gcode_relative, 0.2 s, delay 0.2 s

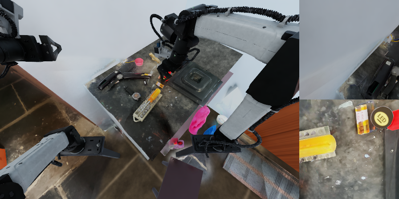R 290 -106 161, 5 11 -99, 68 -73 -4, 94. L 268 347 320, 84 -1 -54, -3 -100 -1, 94. Camera -78 2 565, 50 -2 -87, -2 -100 1

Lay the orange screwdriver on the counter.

T1 G91 G1 X-12.0 Y11.7 Z-10.7 A-1.0 B0.5 C2.5 S94.0
